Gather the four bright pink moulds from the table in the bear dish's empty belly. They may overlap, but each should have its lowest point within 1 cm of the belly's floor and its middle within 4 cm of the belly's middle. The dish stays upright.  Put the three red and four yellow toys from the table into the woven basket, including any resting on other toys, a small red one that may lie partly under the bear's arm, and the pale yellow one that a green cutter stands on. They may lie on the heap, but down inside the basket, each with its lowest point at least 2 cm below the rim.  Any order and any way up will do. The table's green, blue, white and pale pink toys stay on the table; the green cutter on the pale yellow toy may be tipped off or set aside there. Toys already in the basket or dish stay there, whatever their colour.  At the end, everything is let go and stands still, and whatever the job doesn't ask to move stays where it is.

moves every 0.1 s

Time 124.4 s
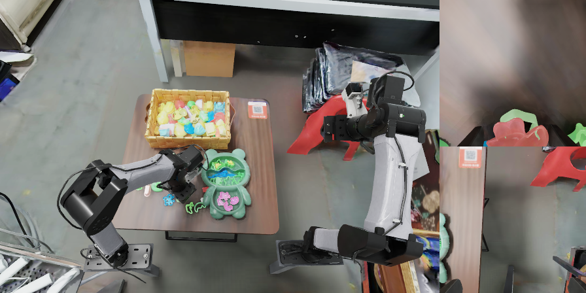C560 R587653352500587548600500500092 L470731331498600499578501437055

L500500500500501500494
L499500500500501500494
L499500500500501500494
L499500500500501500494
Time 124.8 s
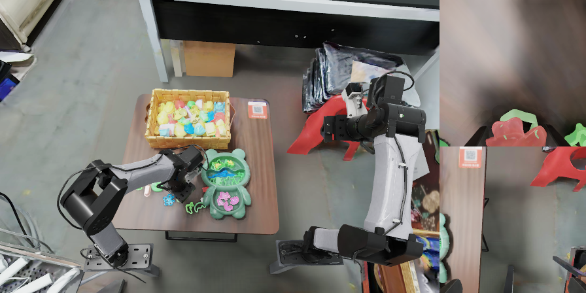C560 R587653352500587548600500500092 L470731331499600499578501437047

L500500500500501500494
L500500500500501500494
L499500500500501500495
L499500500500501500495
L499500500500501500507
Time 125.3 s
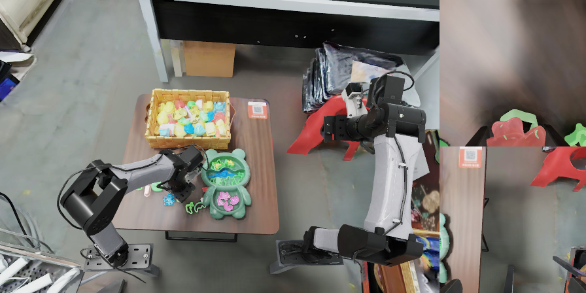C560 R587653352500587548600500500092 L470731331499600499578501437046

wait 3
L500492500
L499484500
L500464503501500500500
L500444506
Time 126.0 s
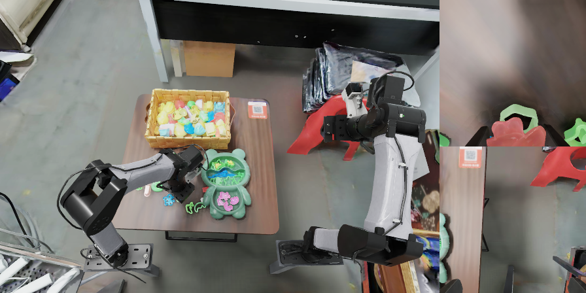C560 R587653352500587548600500500092 L469728331497600498578501437046

L502431529506501497500
L500430546508501496500
L493442559509501498500
L490453564508502500500
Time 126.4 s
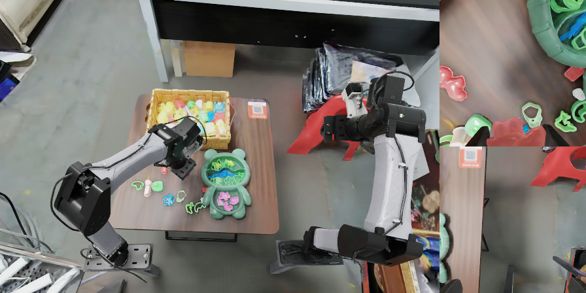C560 R587653352500587548600500500092 L472708347506599509579501438046

L491467566508503501500
L492474568508504502500
L493476572510504501500
L494476576511504500500
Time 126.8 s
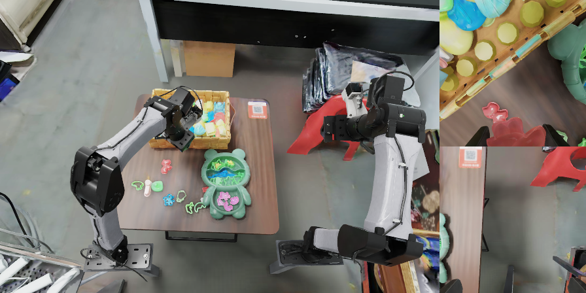C560 R587653352500587548600500500092 L472701371509598518578504438046

L494481578512503500500
L494486578512503500500
L495499576512503500500
L495509574512502499500
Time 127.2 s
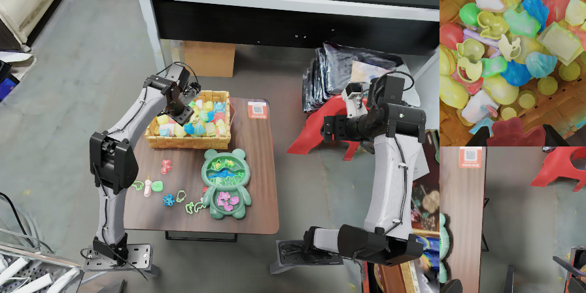C560 R587653352500587548600500500092 L471699396511595529578510438046

L496528559510502500500
L498540549510502499500
L500540533509502499500
L502537525508501499500
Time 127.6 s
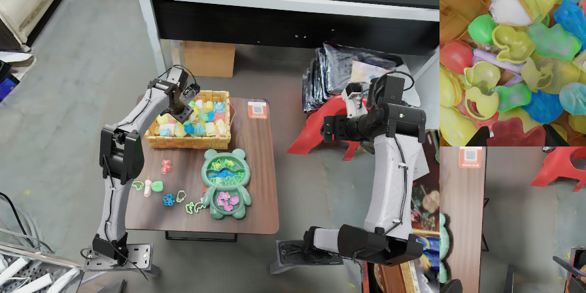C560 R587653352500587548600500500092 L469713406511594531577512437046

L502525520507501499500
L502513519507500498500
L501504517507500499500
L500499514506500499500
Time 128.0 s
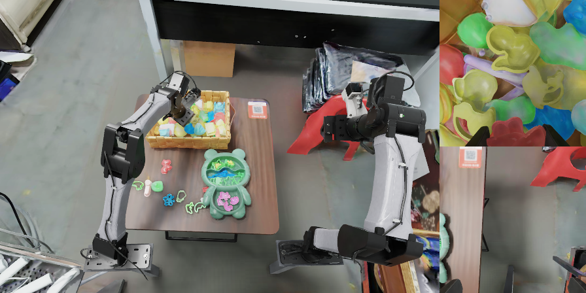C560 R587653352500587548600500500092 L470719408512593534577513437046

L499499512505500499500
L498499510504500500500
L498499510504500500500
L498498510504500500500
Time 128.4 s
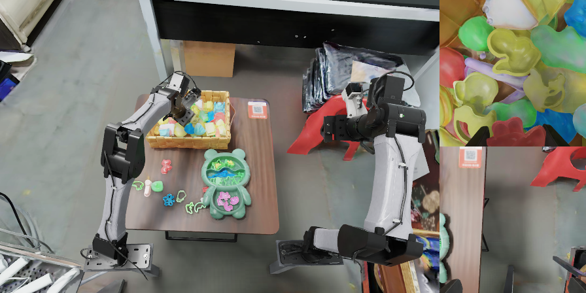C560 R587653352500587548600500500092 L470719408512593534577513437046

L498498509503500500500
L498498509503500500500
L498498509503500500500
L498498509503499500500
L498498509503499500500
L498498509503499500500
L498498509503499500500
L498498509503499500500
L498498509503499500500
L498498508
